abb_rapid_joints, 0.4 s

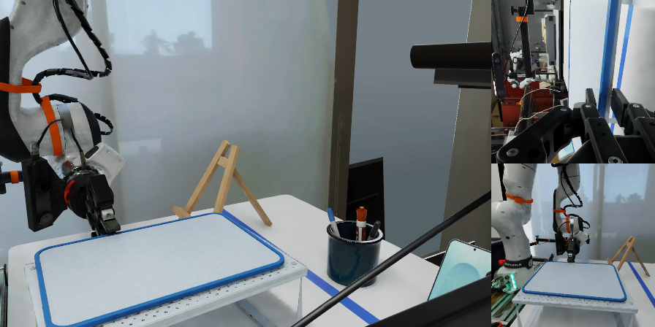R joints 10 19 37 -151 -51 82 87, 250 -3 142, 8 -98 -16, -1 16 -99, 23. Camera 156 -612 404, 46 85 -25, 88 -48 0
MoveAbsJ [10.3,18.8,36.7,-151.3,-51.2,82.2,86.8], vmax, fine, tool0;
g_MoveTo 22.7;

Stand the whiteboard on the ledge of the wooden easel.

MoveAbsJ [8.7,15.7,37.2,-154.0,-51.6,84.6,85.1], vmax, fine, tool0;
g_MoveTo 0.2;
